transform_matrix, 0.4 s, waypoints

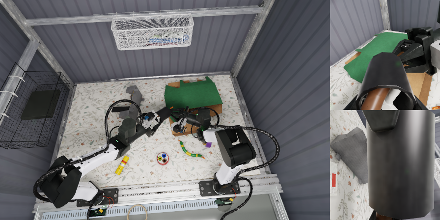R 369 -87 164, 46 88 -4, 28 -10 95, 14. L 319 -17 195, 60 -77 -22, -80 -58 -16, 57. Camera -87 -37 962, 51 -2 -86, -7 -100 -1
right matrix: -0.839 0.284 0.464 0.369 0.455 -0.103 0.885 -0.087 0.299 0.953 -0.043 0.164; gripper: 0.014
left matrix: 0.006 -0.798 0.603 0.319 -0.277 -0.580 -0.766 -0.017 0.961 -0.163 -0.224 0.195; gripper: 0.057

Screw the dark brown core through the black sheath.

right matrix: -0.837 0.271 0.475 0.372 0.464 -0.109 0.879 -0.088 0.290 0.956 -0.034 0.167; gripper: 0.000
left matrix: 0.003 -0.797 0.604 0.319 -0.273 -0.581 -0.767 -0.017 0.962 -0.162 -0.219 0.199; gripper: 0.017
